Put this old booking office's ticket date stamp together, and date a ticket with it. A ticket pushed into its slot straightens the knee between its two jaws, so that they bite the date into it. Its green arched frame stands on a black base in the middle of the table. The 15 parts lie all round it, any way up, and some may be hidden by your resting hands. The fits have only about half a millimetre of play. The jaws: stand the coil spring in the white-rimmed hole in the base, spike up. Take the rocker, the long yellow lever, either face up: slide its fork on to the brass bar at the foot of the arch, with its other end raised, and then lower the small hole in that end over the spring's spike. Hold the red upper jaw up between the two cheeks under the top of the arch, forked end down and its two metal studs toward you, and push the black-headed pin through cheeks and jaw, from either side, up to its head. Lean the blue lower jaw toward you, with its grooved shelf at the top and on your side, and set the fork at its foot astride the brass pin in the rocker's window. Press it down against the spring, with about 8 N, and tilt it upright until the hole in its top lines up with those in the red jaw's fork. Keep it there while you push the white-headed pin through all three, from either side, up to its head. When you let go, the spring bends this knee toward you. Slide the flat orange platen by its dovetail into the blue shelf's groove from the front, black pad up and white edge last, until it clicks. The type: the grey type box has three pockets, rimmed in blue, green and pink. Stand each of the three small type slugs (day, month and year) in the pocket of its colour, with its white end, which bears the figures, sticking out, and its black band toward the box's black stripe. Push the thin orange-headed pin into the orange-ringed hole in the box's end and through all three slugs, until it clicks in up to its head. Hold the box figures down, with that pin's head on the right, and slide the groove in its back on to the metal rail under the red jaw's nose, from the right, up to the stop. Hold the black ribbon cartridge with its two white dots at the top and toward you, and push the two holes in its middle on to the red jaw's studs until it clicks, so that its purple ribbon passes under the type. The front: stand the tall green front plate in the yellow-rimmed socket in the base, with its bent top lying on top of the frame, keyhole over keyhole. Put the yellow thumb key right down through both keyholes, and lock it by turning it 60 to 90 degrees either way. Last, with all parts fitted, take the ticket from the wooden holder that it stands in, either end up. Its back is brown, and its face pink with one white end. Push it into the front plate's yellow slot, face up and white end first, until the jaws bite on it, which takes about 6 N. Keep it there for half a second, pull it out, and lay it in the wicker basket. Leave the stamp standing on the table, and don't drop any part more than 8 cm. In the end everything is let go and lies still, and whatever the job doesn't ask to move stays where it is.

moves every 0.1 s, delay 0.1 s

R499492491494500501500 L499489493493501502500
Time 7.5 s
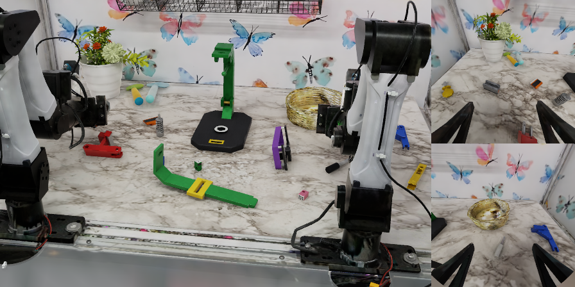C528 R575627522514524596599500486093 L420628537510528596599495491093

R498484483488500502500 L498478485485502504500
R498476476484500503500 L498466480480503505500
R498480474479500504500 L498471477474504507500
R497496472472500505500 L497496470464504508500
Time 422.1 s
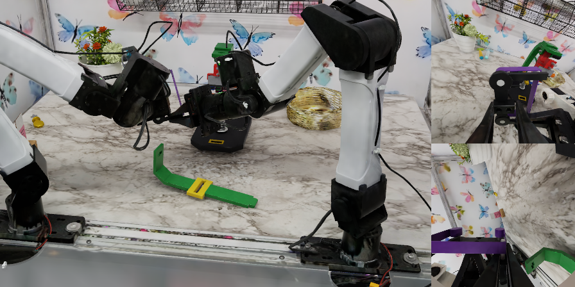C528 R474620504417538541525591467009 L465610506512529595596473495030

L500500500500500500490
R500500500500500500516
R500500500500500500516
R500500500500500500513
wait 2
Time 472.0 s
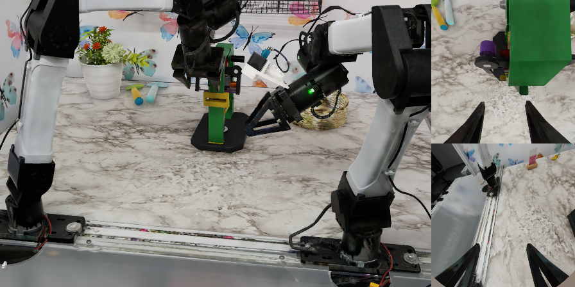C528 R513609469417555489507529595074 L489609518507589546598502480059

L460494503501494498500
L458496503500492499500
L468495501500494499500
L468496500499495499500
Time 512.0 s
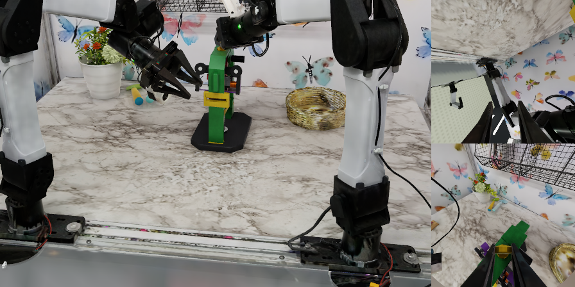C528 R502589542454548575586503551025 L488600494580549465555464575035

R497502499500482497490
R497502499500482497490
R497502499500482497490
R497502498500482497490
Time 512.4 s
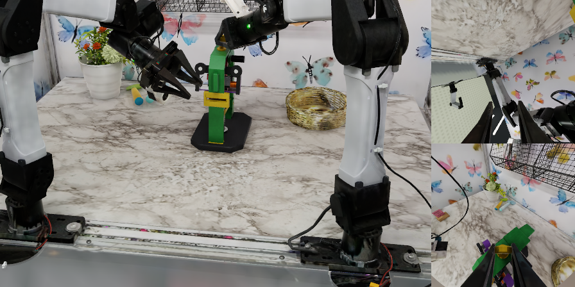C528 R501588542441547566576503565025 L488600494580549465555464575035

R497502498500482497490
R497502498500483497490
R497502498500483497490
R498502498500483497490
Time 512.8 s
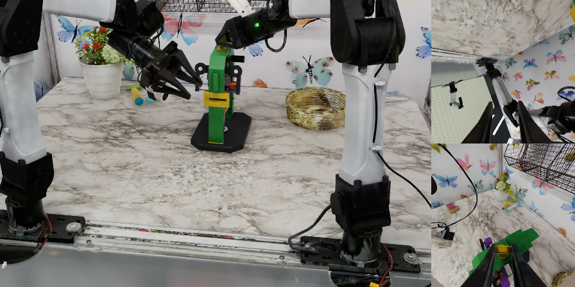C528 R501588542431546555564503577025 L488600494580549465555464575035

R498502498500482497490
R498502498500482497490
R498502498500483497490
R498502498501488497490
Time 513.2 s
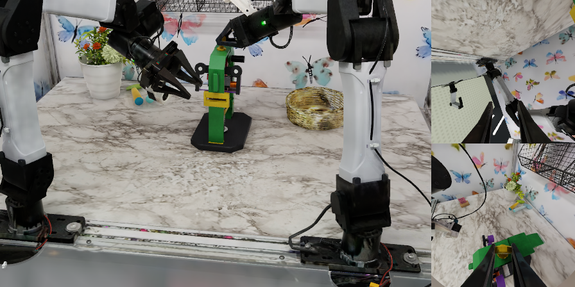C528 R501588542422547542549503587025 L488600494580549465555464575035

R498502498501493497490
R498502499501496497490
R499502500500498497490
R499502500
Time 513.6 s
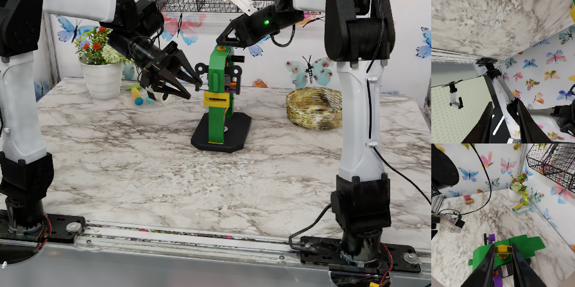C528 R501588541420547537543502590025 L488600494580549465555464575035

R500502500
R500502500
R501502500
R501502500
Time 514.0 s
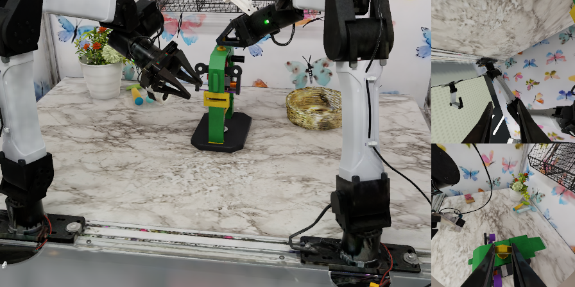C528 R501589541420547536542501591025 L488600494580549465555464575035

R501502501
hold
hold
hold
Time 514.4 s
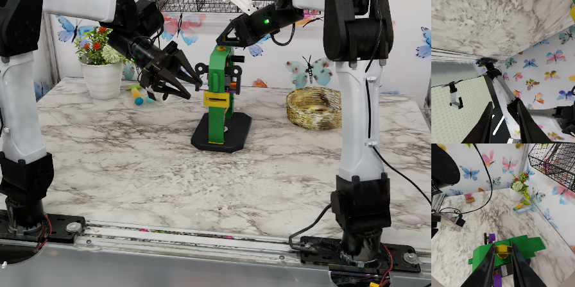C528 R501589541420548536541501591025 L488600494580549465555464575035

hold
R501500500
R500499500500500501490
R500499499500500501526
R501498499500500501526
R500497499500499501518
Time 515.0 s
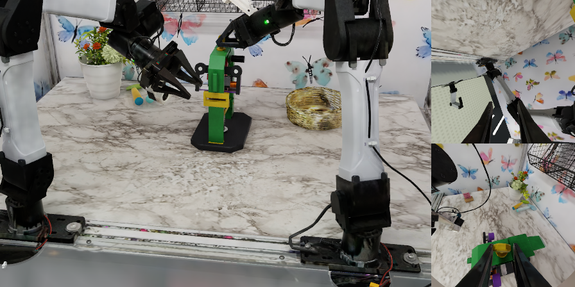C528 R502590542421550536543502590041 L488600494580549465555464575035

R498490497502498503500
R500483496504497504500
R503480495504497504500
R509476491504497504500
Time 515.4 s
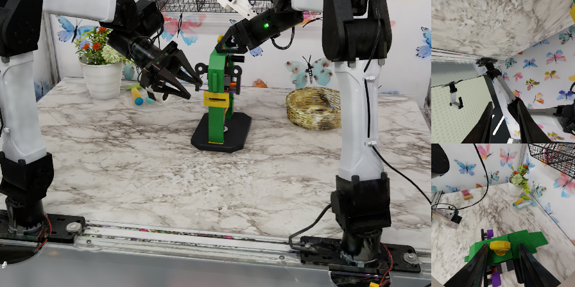C528 R502593542422552536543503590050 L488600494580549465555464575035

R516471488504498504500
R514472488504498504500 L493501501503501502500
R508472488504498504500 L486501503506502505500
R500471489505497505500 L472502506512504509500
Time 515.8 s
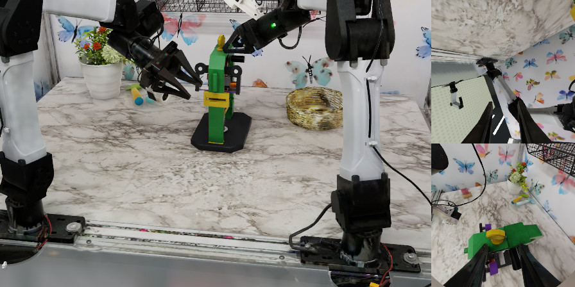C528 R507593542423553536544504589050 L488601493579549464556464575035

R497471489506496505500 L461502510517505513500
R497471490506496505500 L452504512520506515500
R496471490506496505500 L447507508520507517500
R496472491506496505500 L456506503516506514500
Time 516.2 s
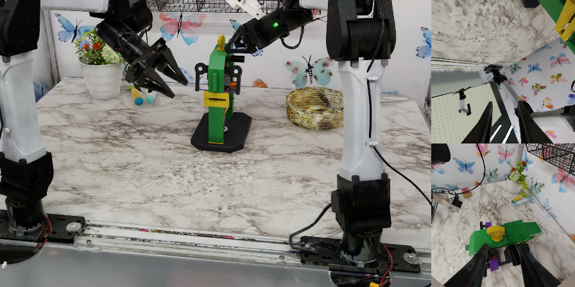C528 R507592541423553535544504590050 L478601496573561468562461568035

R496477494506497504500 L455504503516507513500
R497486498504498503500 L454503504517507513500
R498495501502499502500 L456504506516506513500
R499500504 L453504506517507513500
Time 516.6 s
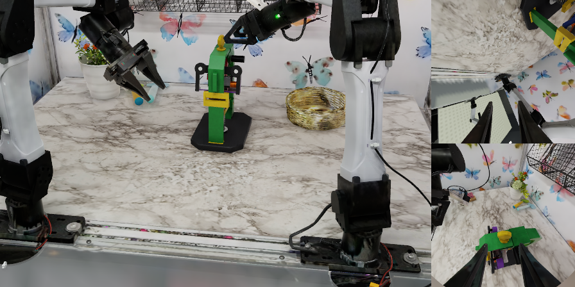C528 R507585538420549536542502591050 L467603497565571473569460561035

R500501504 L451505505517507514500
R500502503 L451506505516507514500
R500503503 L450509504515507514500
R500504502 L449512502514508515500
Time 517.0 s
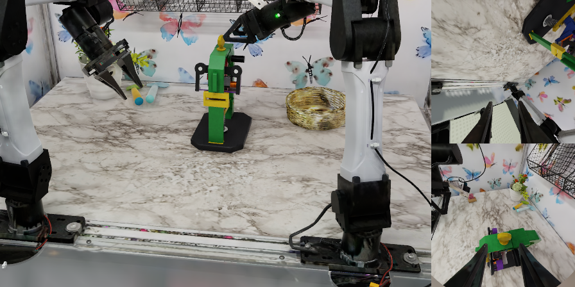C528 R506584538419547536541501591050 L453604500556581484576458550035

R500504502 L449513502513507515500
R500504502 L448512503514508515496
R500504501 L448511504514508515500
R500504501 L449511504514508515500
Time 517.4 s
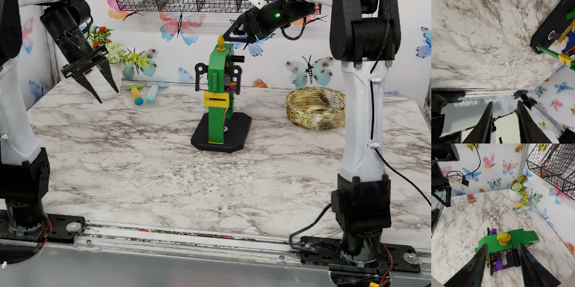C528 R506584539419547536541501591050 L440607501546588492582461542033

R500504501 L449511504514508516500
R500504501 L449511506515509516500
R501504501 L451510508515508515500
R501503501 L450511509516509516500
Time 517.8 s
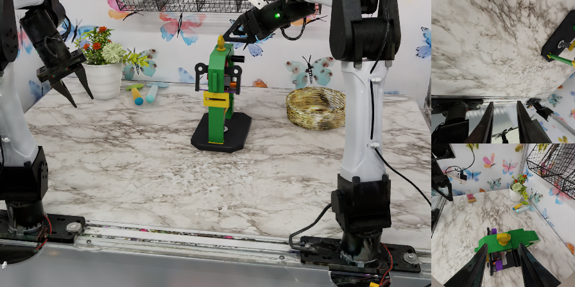C528 R506585539419547536541501591050 L426610502536593502587466534032

R500502500 L450511510517509516500
L454509510515509515500
L453509511516509516500
L451510513517509517500
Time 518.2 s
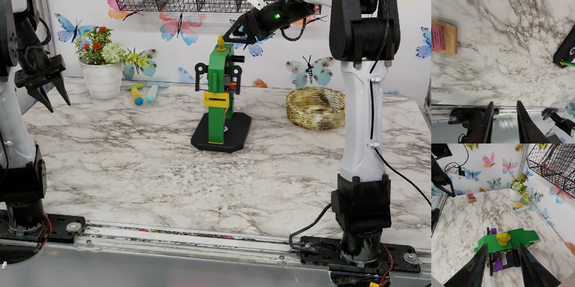C528 R506585539419547536541501591050 L413614504527596513592471525032

L458508511515508516500
L457507512517508517500
L457506514518509518500
L461505512515507516500
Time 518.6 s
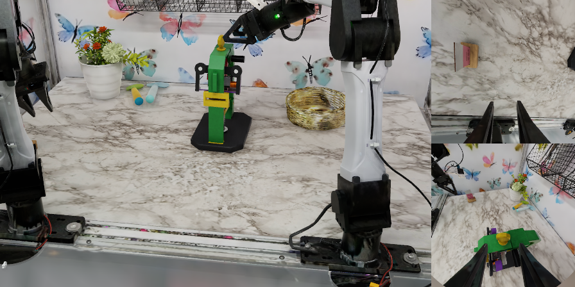C528 R506585539420547536541501591050 L402618505517596524596478517032

L465503513515507516500
L469502514515507515500
L470503512514506515500
L474500512512505513500
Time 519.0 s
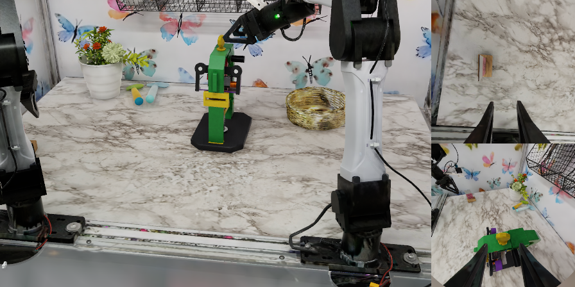C528 R506585539420548536542501591050 L394621506510593535599486510032

L477499512512504512500
L479498511511503512500
L480498509510503511500
L482496510509503510500
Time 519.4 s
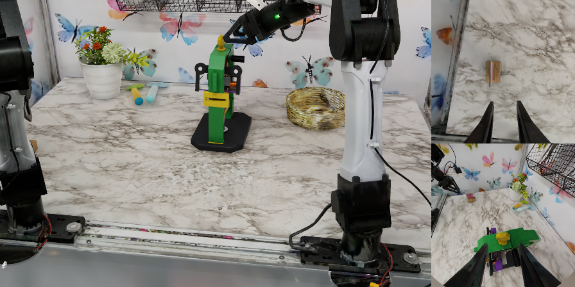C528 R506585539420548536542501591050 L390623507504591542600493505032

L482497510508502509500
L483498509507502507500
L485498508506501506500
L488497507505501505500
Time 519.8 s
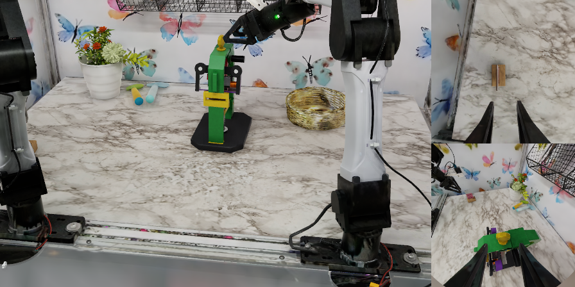C528 R506585539420548536542501591050 L387623509501589546600497503032

L491497506504501504500
L492497505504500504500
L493497504503500503500
L493497504503500503500
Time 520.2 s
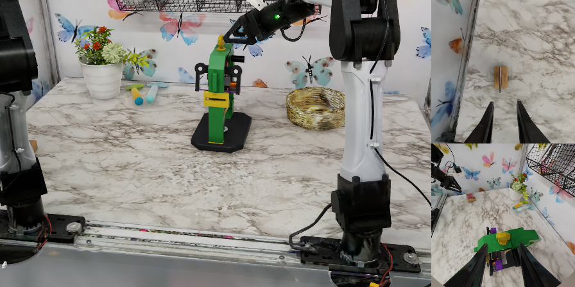C528 R506585539420548536542501591050 L386624509500588548600499502032

L493496504503500503500
L494496504503499503500
L496497503
L498498501
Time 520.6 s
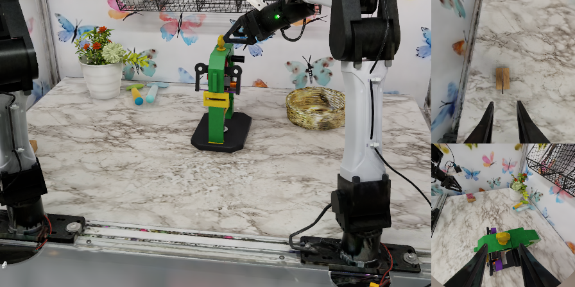C528 R506585539420548536542501591050 L385623510499587550600500502032

hold
hold
hold
hold
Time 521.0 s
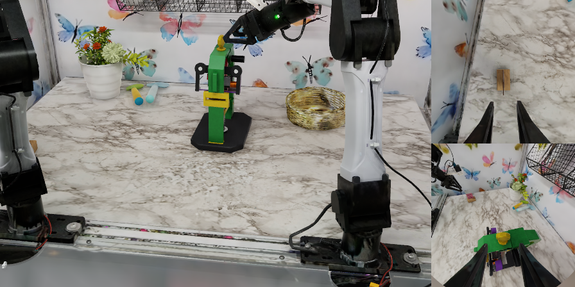C528 R506585539420548536542501591050 L384623511498586551600501502032

hold
L500509505499500500500
L501517511500501499500
L501521514
L502521515
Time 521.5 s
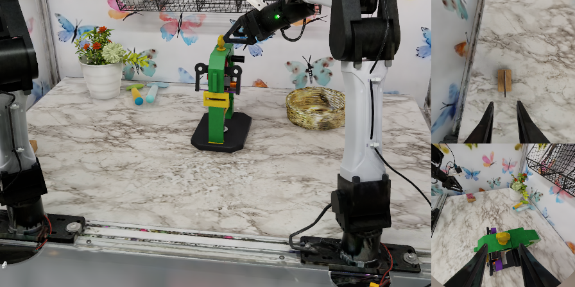C528 R506585539420548536542501591050 L384625511498587550600501502032

L501516515
L500513515
L499512513
L500511512
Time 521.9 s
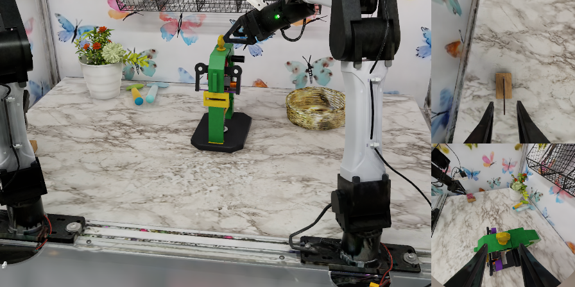C528 R506585539420548536542501591050 L384631514498587550600501502032

L500511511
L501511510
L501509508
L502509507
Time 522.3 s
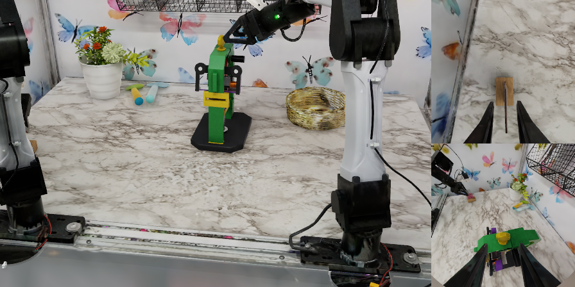C528 R506585539420548536542501591050 L384634517498586551600501502032

L502509507
L502508506
L502508505
L502508505
